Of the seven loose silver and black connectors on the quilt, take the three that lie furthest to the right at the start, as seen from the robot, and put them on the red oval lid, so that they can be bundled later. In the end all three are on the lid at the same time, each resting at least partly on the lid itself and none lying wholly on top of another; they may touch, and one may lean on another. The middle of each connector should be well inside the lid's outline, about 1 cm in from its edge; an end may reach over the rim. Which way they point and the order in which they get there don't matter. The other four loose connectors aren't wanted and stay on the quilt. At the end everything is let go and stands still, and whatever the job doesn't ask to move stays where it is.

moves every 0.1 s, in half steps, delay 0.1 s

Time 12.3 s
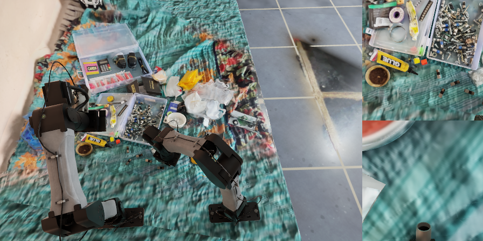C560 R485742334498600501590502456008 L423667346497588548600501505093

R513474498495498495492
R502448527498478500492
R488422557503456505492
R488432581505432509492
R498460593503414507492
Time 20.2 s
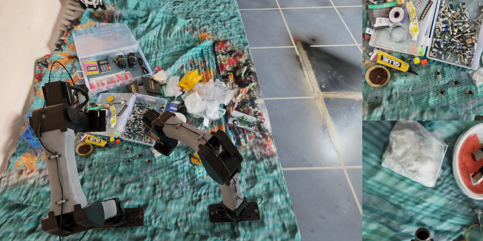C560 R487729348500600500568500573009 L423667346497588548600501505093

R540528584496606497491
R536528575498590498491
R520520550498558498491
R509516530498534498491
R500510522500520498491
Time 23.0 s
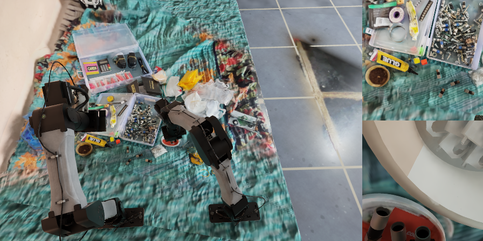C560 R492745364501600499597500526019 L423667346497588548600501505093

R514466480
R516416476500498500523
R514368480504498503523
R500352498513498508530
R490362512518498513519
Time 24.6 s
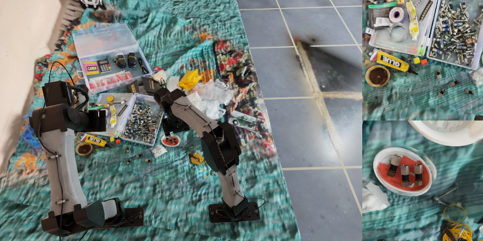C560 R495722361501600498596499526058 L423667346497588548600501505093

hold
hold
hold
hold
hold
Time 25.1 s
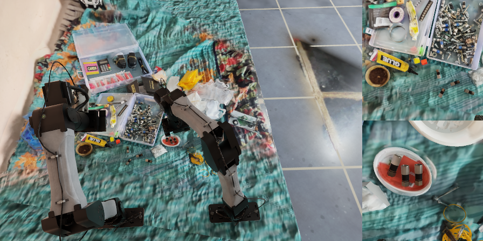C560 R495722361501600498596499527058 L423667346497588548600501505093

hold
hold
hold
hold
hold
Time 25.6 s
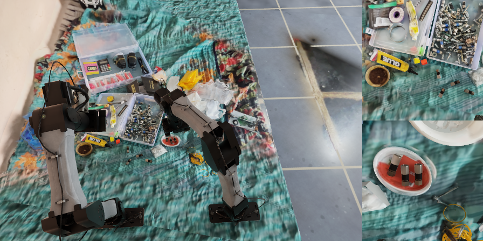C560 R495722361501600498596499527058 L423667346497588548600501505093

hold
hold
hold
hold
hold
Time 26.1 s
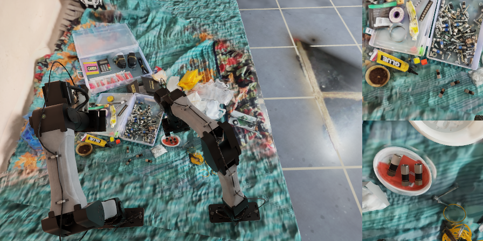C560 R495722361501600498596499527058 L423667346497588548600501505093

done
